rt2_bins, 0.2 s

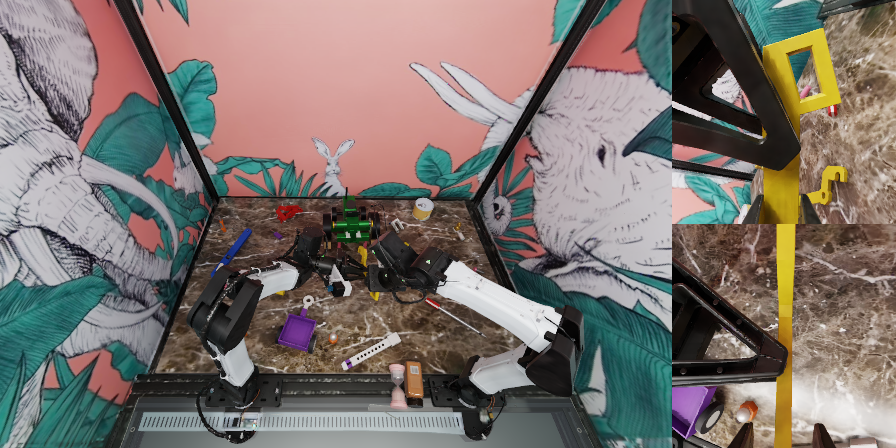R 241 -44 188, 34 32 -89, 13 -95 -29, 32. L 279 -22 171, -12 -98 -18, -40 22 -89, 18. Camera -118 71 880, 63 -2 -77, 0 -100 2

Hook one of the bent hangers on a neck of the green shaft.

0 127 128 128 128 128 126 255 128 128 128 128 128 128 255
